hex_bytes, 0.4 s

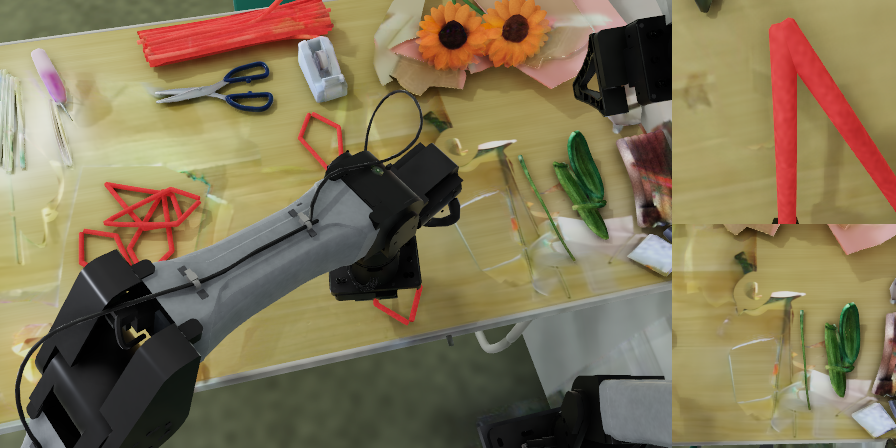R 286 394 358, -9 88 46, 98 -1 22, 92. L 70 665 251, 11 99 3, 99 -11 5, 2. Camera 703, 3 89 46, 100 -3 0

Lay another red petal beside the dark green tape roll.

8008008008008008000008087D888B8407CD7F9FBF
